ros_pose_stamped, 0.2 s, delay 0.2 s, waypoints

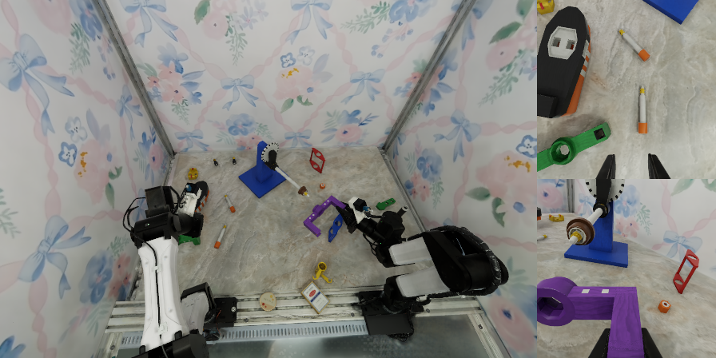R 308 -188 130, 79 59 -14, 61 -77 18, 20. L 228 324 213, 54 -14 -83, -24 -97 1, 24. Camera -123 113 859, 62 -3 -78, -5 -100 1
right_pose: {position: {x: 0.3082, y: -0.1885, z: 0.1299}, orientation: {x: -0.690, y: -0.304, z: -0.640, w: 0.148}}
right_gripper: {position: 0.0199}
left_pose: {position: {x: 0.2279, y: 0.3245, z: 0.2133}, orientation: {x: 0.949, y: -0.113, z: 0.292, w: 0.041}}
left_gripper: {position: 0.0237}

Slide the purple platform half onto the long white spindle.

right_pose: {position: {x: 0.3228, y: -0.1751, z: 0.1659}, orientation: {x: -0.642, y: -0.312, z: -0.688, w: 0.134}}
right_gripper: {position: 0.0000}
left_pose: {position: {x: 0.2276, y: 0.3245, z: 0.2131}, orientation: {x: 0.949, y: -0.109, z: 0.292, w: 0.041}}
